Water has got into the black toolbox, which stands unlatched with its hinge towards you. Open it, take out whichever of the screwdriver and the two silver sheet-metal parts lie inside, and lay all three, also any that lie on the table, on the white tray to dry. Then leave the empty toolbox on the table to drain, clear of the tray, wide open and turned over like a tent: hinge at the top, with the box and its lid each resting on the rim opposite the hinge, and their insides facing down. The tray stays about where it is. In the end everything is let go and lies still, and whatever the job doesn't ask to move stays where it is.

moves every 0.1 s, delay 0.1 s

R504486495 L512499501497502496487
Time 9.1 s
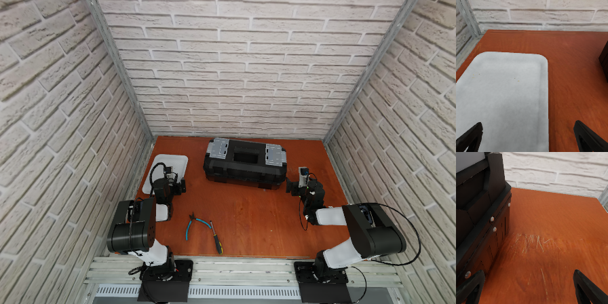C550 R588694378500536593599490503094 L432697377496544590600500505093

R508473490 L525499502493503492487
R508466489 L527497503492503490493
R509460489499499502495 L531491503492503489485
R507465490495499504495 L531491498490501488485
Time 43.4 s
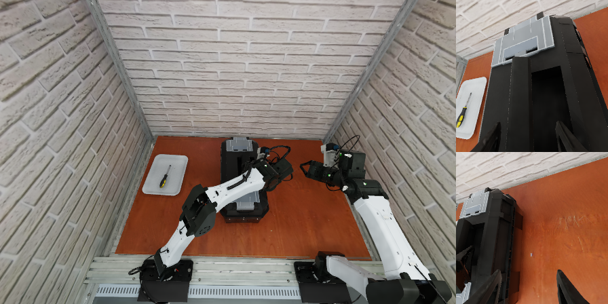C550 R580651363470562572591541503059 L525663372474558577591542500057

R468496523502504499500 L494459467503497496500
R479495519502505499500 L491466475502497497500
R480496517503506499500 L479469487500496498500
R475496515503506499500 L465472500497495498500
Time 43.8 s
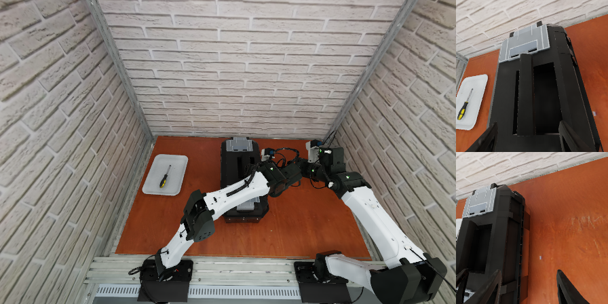C550 R569653367470564571592540503059 L527655364476557579593538501062

R465497516503505499500 L456470506495494498500
R474496513503504500500 L464475506495495497500
R477497512504506500500 L463480504493497497496
R474495510505506500500 L463486502491498497500
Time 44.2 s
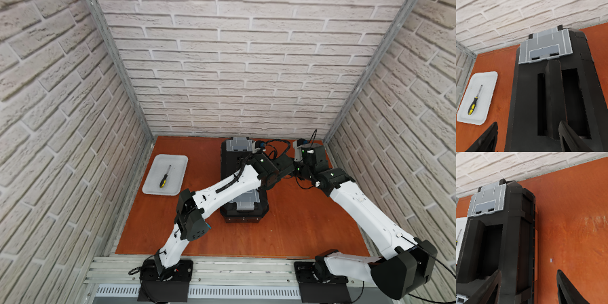C550 R558654370470565570592539503059 L517647366473559576593535506062

R464496509505505500500 L457489503489499497500
R472496509504504500500 L464492503491499498500
R475496507504505501500 L465498500489500498500
R472495505505506501500 L466503497487501498500
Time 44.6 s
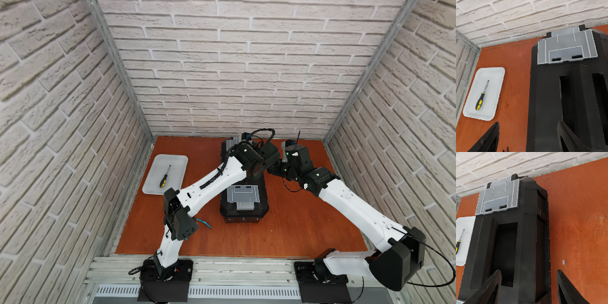C550 R547656370470564571592538504059 L506643368472564572594532508059

R464495503506505501500 L459507497484501498500
R471495504505504501500 L467504497488500498500
R475496503505505501500 L467504496488501497500
R473495501506506502500 L467507493486502497500
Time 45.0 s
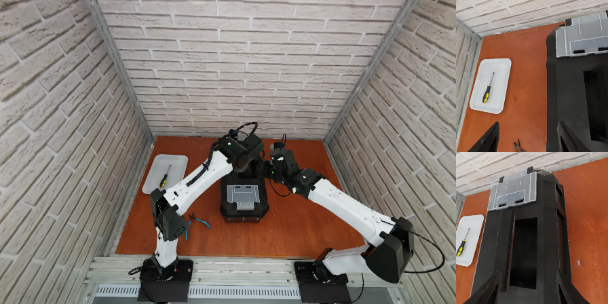C550 R536657369470563572592539504059 L493644369471572564595532507059

R465495498506505502500 L461510493483502496500
R471496498505504502500 L469507495487501497500
R488495503504505501500 L469508493486502496500
R501493507504506501500 L469511491485503496500
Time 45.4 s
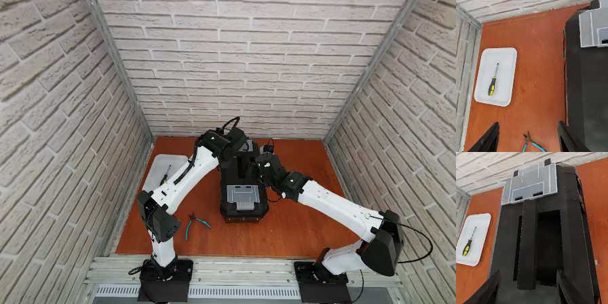C550 R525658366470561573592539506059 L483645370472578555595530506059

R504492508504505501500 L462513490482502496500
R503492507503504501500 L456513488482501495500
R502493506503503500500 L458513483482502493500
R502495505502502500500 L462514479482504491500
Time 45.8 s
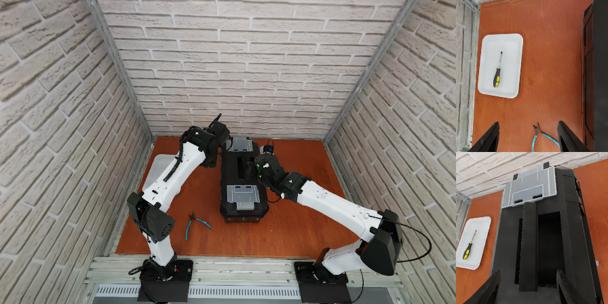C550 R525657366471560575592540504059 L471648370473585544596528505059

R501497504 L466513474483504488500
R501501502 L470512472484504487500
R501501501 L476511472486504486500
L486508478489505488500
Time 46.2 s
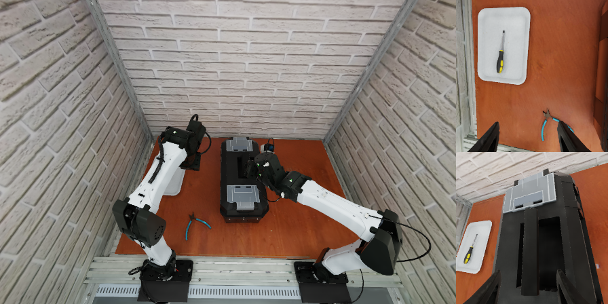C550 R525656368472558577592540503059 L457652365479593530598522503059

L492507479491505488500
L495506481493505489500
L494505481494503489500
L495503483495502490500
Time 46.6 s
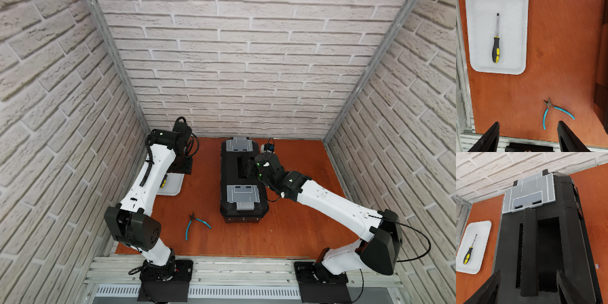C550 R525656368473558577592540503059 L450655359488597522599512500059

L497502485496502491500
L499503486496503492500
L499503487496503492500
L499502487497502492500
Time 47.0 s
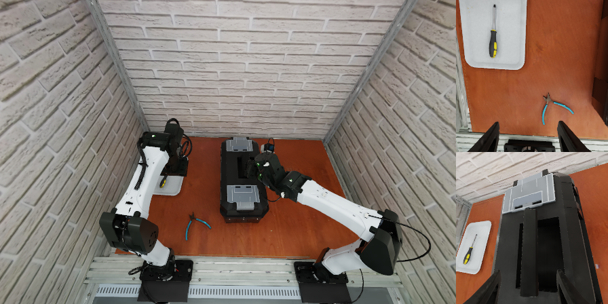C550 R525656368473558577592540503059 L447656357494598519600507500059

L498502487497502492500
L500501489497502494500
L502500492498502495500
L504500493498502496500
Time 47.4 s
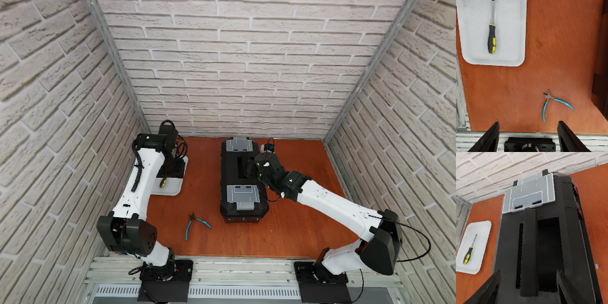C550 R525656368473558577592540503059 L445656355496598518600504500059

L504500494498501496500
L504500494498501496500
L504500494498501496500
L503500495499501497500
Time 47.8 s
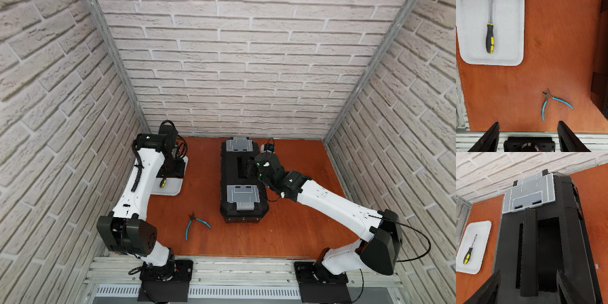C550 R525656368473558577592540503058 L446656354497598518600503499059

L501499496
L501500497
hold
hold
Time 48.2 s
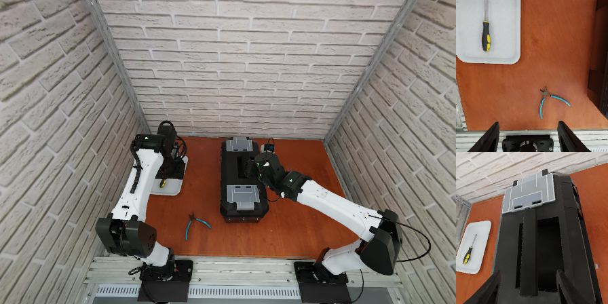C550 R525656368473558577592540503058 L446656353500599517600500498059

hold
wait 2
R495507510500501500500
R490512518
R488515522501502500500
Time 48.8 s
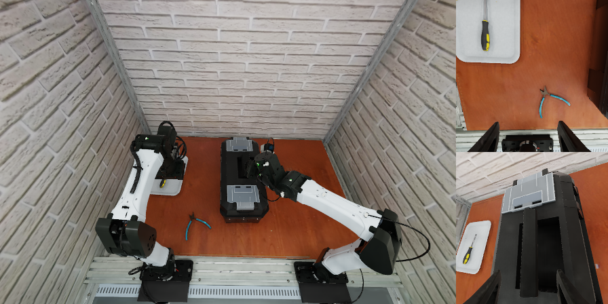C550 R525657369473558577592540502058 L446656353500599516600500498059

R488514520
R490508516502501502500
R491502515503501503500
R493498512503500503500
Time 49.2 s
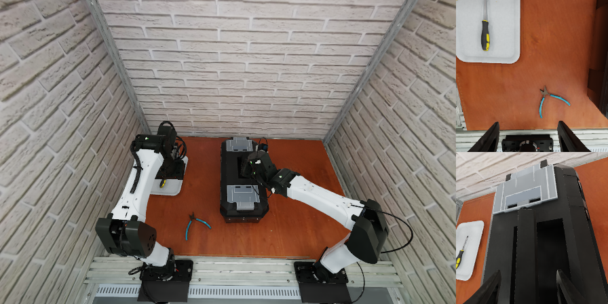C550 R522663374475561576593538500058 L446656353500599516600500498059

R493500509503500502500
R494502508503500502500
R493503508
R494505509
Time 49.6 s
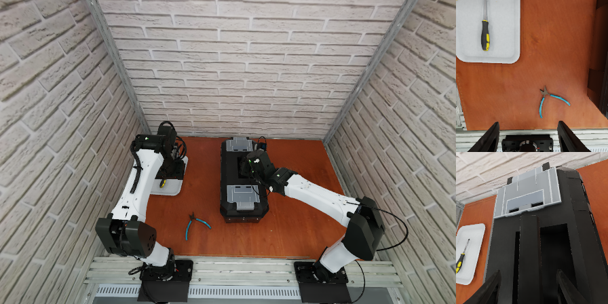C550 R521664376475559576592539500058 L446656353500599516600500498059

R494507509
R496505507
R496502505
R497500503
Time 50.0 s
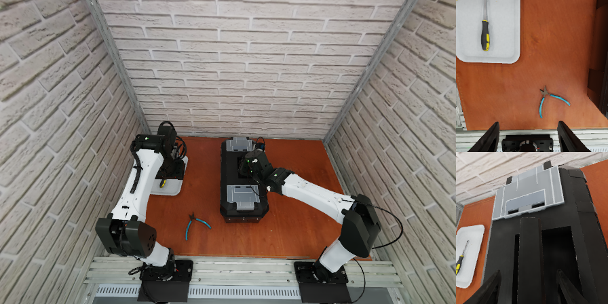C550 R520666378475559577592539500058 L446656353500599516600500498059

R497500503
R498500502
R498501502
R498501502501499500491
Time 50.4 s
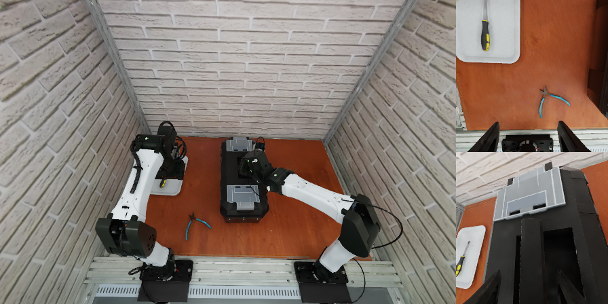C550 R520665378474558577592540500058 L446656353500599516600500498059

R499502501500500500491
R500503500499500500495
R501503500
R501502499
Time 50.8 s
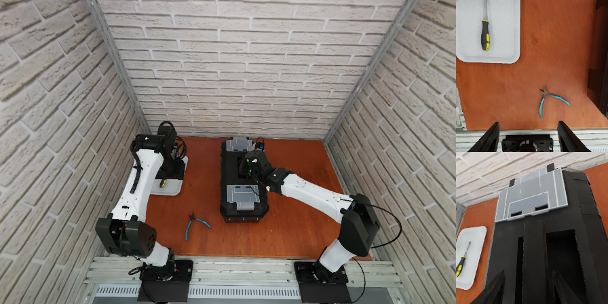C550 R519665379474558578592540501050 L446656353500599516600500498059

hold
R500501499500500500492
R500501499500500500492
R500501499500500500495
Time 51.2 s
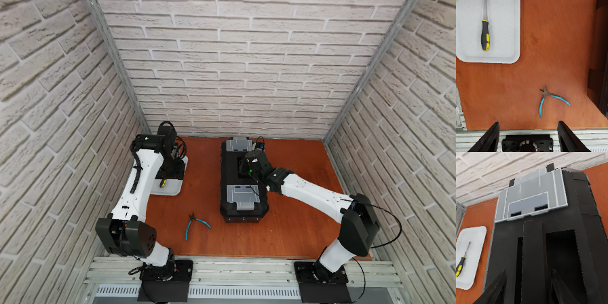C550 R520665379474558577592540501045 L446656353500599516600500498059

hold
hold
hold
R501502499500500500460
R500501499500500500460
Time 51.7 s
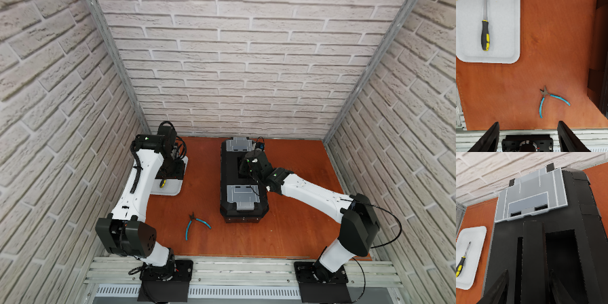C550 R520666379474558578592540501032 L446656353500599516600500498059

R500500499500500500479
R500500499500500500479
R500500500500500500479
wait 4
R497476504505501505490
R494452509511502510490
R493429510514502516490
R492406511517502522490
R492407511516502522490
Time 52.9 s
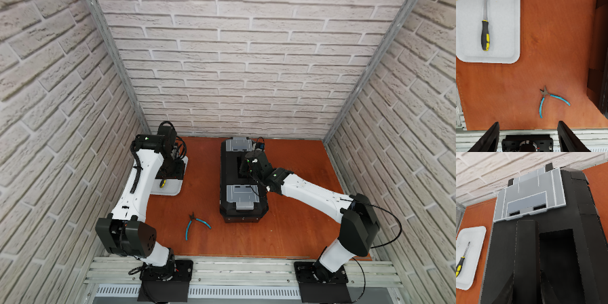C550 R520666379474558578592540501023 L446656353500599516600500498059

R491408511517501522490
R491411512518501522490
R491413512519501521490
R491413512519502521490
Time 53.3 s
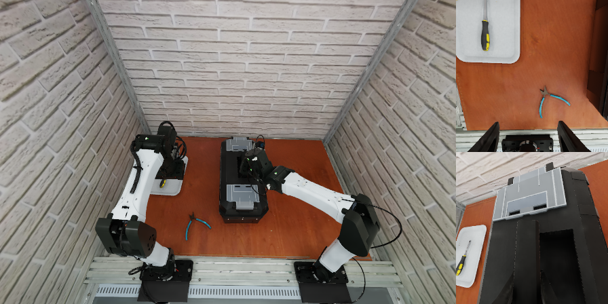C550 R520665378474559576592540500023 L446656353500599516600500498059

R491413512519502521490
R491415512519501521490
R491419511519501519490
R493427510518501517490
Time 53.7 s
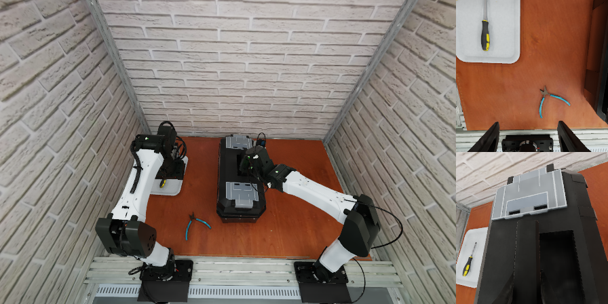C550 R519661379473558576590543500023 L446656353500599516600500498059

R497426510517501521490
R500429510516500526490
R504441509513499530490
R505451508512497533490
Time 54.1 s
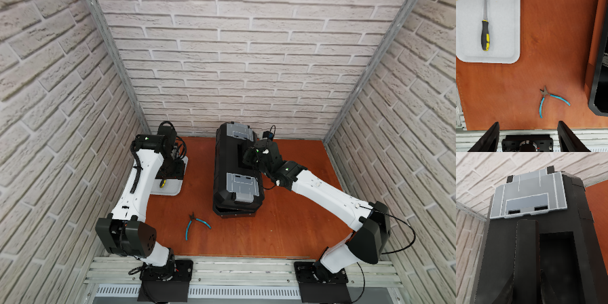C550 R520644379465547581583556504023 L446656353500599516600500498059

R505460506512495534490
R505468503511493535490
R504474501510491535490
R503473500511490536490
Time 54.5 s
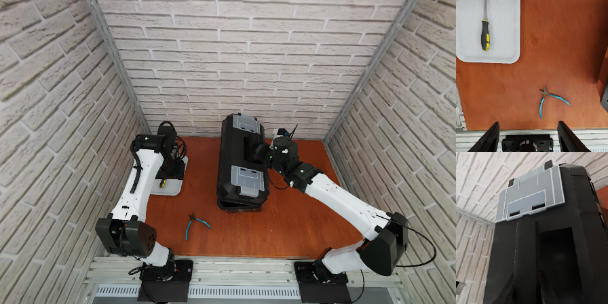C550 R528637380457534583566575504023 L446656353500599516600500498059

R503470498512488537490
R506463496514488539490
R511460495516488540490
R516457493517488540490
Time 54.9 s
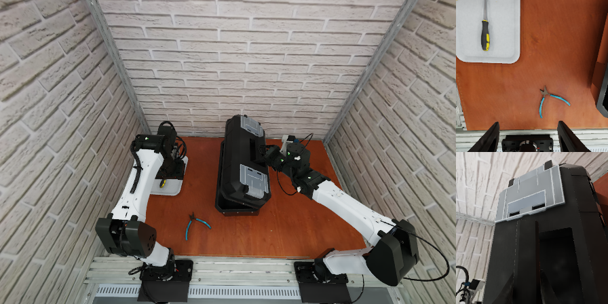C550 R534640380448526581546589501023 L446656353500599516600500498059

R518459492518488541490
R519461490518488541490
R518467489517488541490
R518471486516487540490
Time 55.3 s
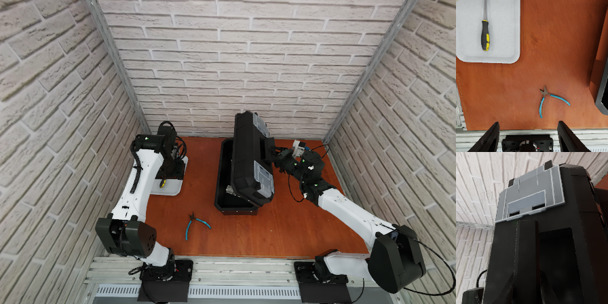C550 R545641380444509582519598502023 L446656353500599516600500498059

R518476485516487540490
R519482486515487540490
R520493488513488540490
R524504488511489541490
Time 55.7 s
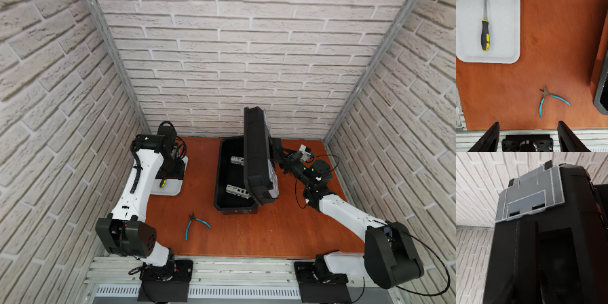C550 R551640379441492580495600506022 L446656353500599516600500498059

R522518491504492536490
R520527494499494531490
R515525494497495525490
R508520489502496513490
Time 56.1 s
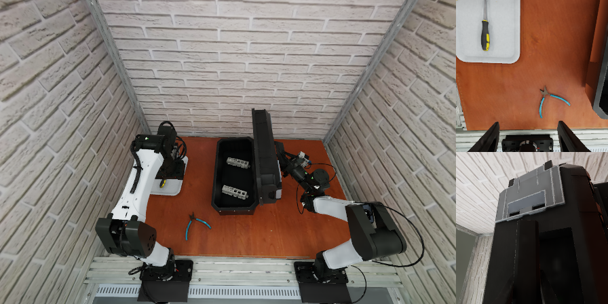C550 R556648382442481579472596503022 L446656353500599516600500498059

R503507483509496504490
R499508481511495500490
R498514483508496498490
R499520486504497498490
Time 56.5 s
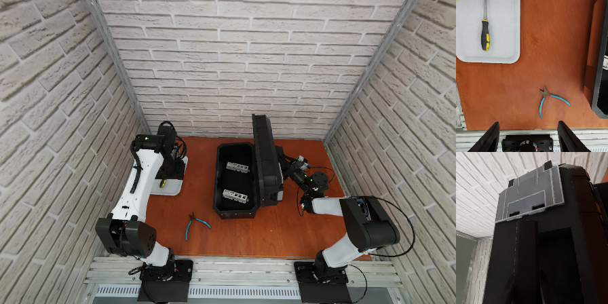C550 R558655382441483579471596498023 L446656353500599516600500498059

R501524488501498499490
R501528490499499499490
R501531490498499498490
R500534491498499497490
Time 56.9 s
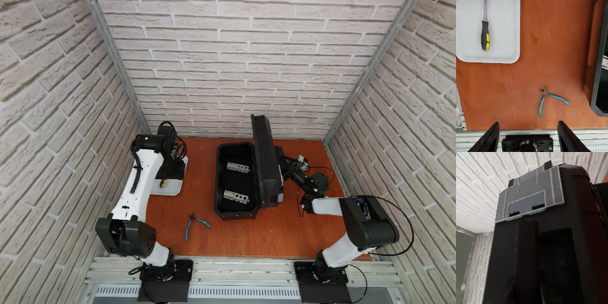C550 R558655381439483578472596500023 L446656353500599516600500498059

R500537491497499495490
R499539491496499495490
R499541491496499494490
R499541491496499494490
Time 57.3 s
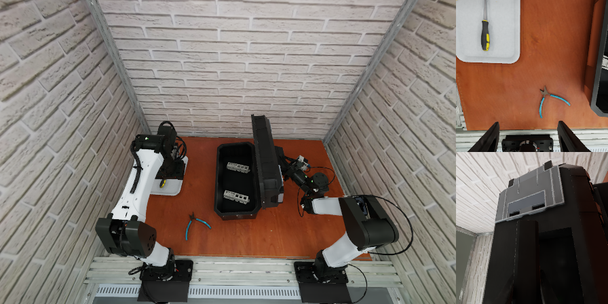C550 R558655381439482578472596500023 L446656353500599516600500498059

R499541491495499494490
R498541491495499494490
R498540491495499494490
R498541491495499494490
R498541492495499494490
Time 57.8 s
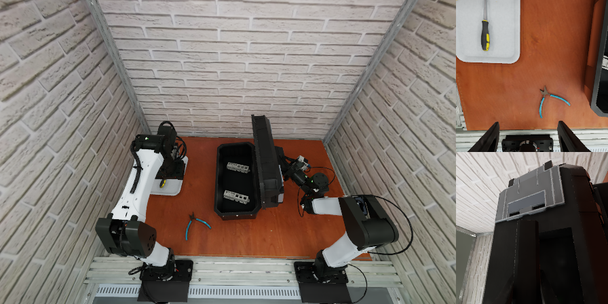C550 R558655381439482578472596500022 L446656353500599516600500498059

R498538493495499494490
R498533495495499495490
R496524496495498497490
R496516497496498499490
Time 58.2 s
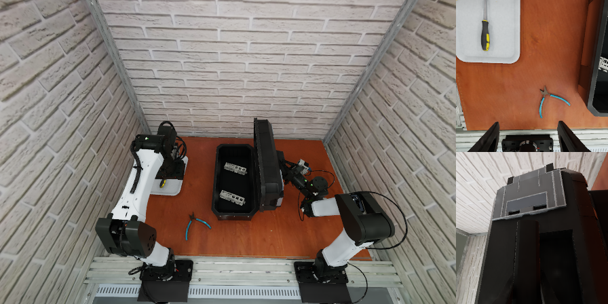C550 R559662380440485579477597501022 L446656353500599516600500498059

R496509498496497501490
R496506498496497502490
R496506498496498502490
R496506498496498502490
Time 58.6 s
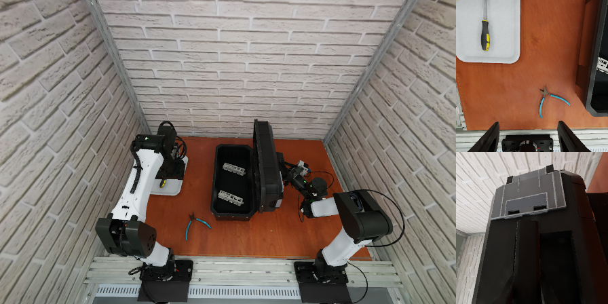C550 R559663380440486579478598501022 L446656353500599516600500498059

R497505498496498501490
R497505499496498501490
R497505499496498501490
R497505499496498501490
R497505499496498501490
R498505499496498501490
R498505500496498501490
R498505500497499501490
R498505500497499500490
R499505500497499500490
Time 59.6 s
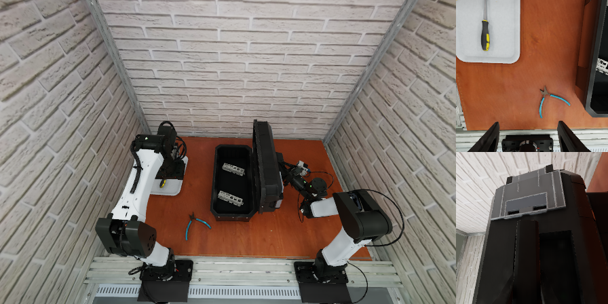C550 R559663379440486579478597500022 L446656353500599516600500498059

R499505500497499500490
R499505500497499500490
R499504500
R499504500
R499504500
R499504500
R499504500
R500504500
R500504500
R500504500
R500504501
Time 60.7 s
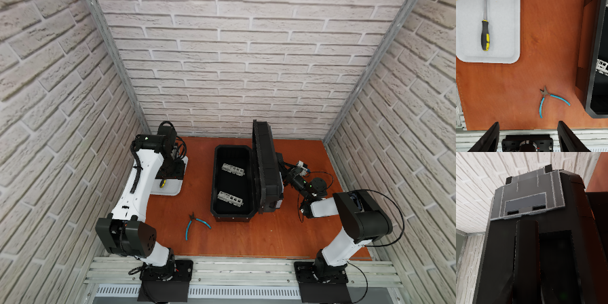C550 R559663379439486578477597499022 L446656353500599516600500498059

R500504501
R500503501
R501504501
R500503501 L506502503499507499500
R501503501 L513505506499513498500
R501503501 L520508509499520497500
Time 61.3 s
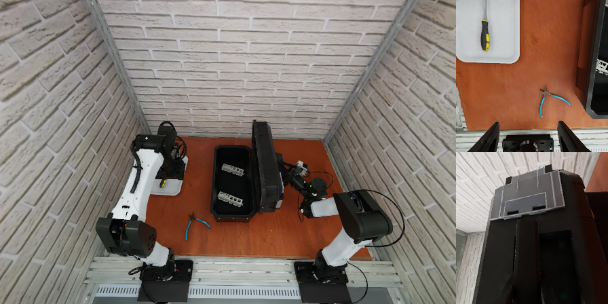C550 R558663379439487578478597499022 L447657353501599516600500497059

R500503501 L525508510500524496500
R500503501 L528508511501527495500
R500503501 L529508511501527495500
R500503501 L529508510501528495500
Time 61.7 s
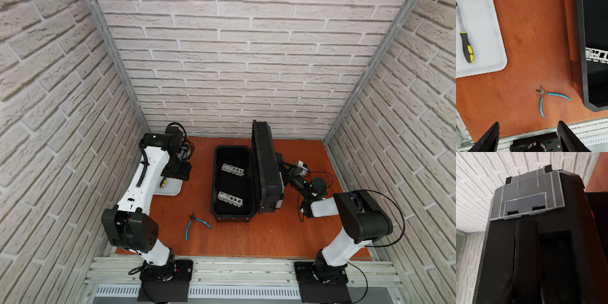C550 R558663379439487578478597499022 L453660355506599512597497476059

R500503501 L530508510502528494500
R500503501 L530507509503528494500
R500503501 L530507509503528493500
R501503501 L531508507503528493500
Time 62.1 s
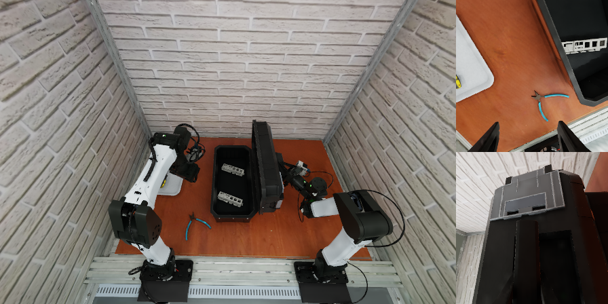C550 R558663379439487578478597499022 L461664358513599509587493451059

R501503501 L532509507503528493500
R501503500 L532508505503529493500
R501503500 L532509504503529493500
R501503500 L532509503503528492500
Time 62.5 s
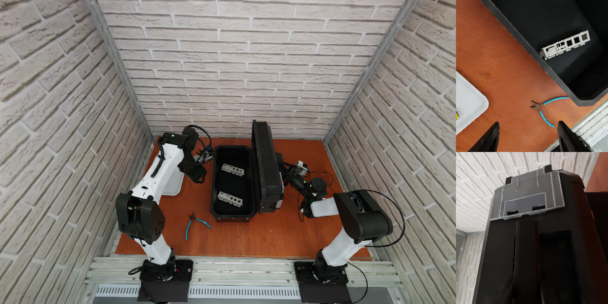C550 R558663379439487578478597499022 L470667360520598506571490430059

R501503500 L532508503503528492500
R500502500 L533508501503528491500
R500502500 L533509501503528491500
R500502500 L534508500504528490500
